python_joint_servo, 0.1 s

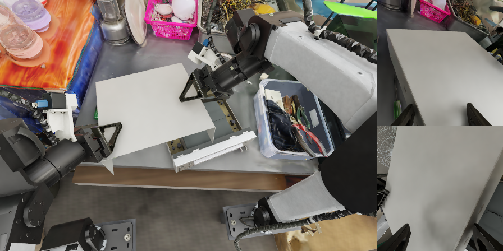R joints 10 97 82 -68 -45 -9, 302 -56 187, -4 71 -71, 35 -65 -67, 80. L joints 6 36 27 -26 34 -11, 241 158 181, 74 -49 -47, -27 -84 47, 67. Camera 32 13 585, 43 -11 -89, -12 -99 6
right.servo_j([0.174, 1.686, 1.425, -1.185, -0.780, -0.151])
right.gripper.move(0.080)
left.servo_j([0.102, 0.622, 0.478, -0.453, 0.602, -0.191])
left.gripper.move(0.067)

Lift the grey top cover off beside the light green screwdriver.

right.servo_j([0.319, 1.642, 1.409, -0.982, -0.822, 0.061])
left.servo_j([0.350, 0.623, 0.538, -0.708, 0.924, 0.099])
left.gripper.move(0.071)
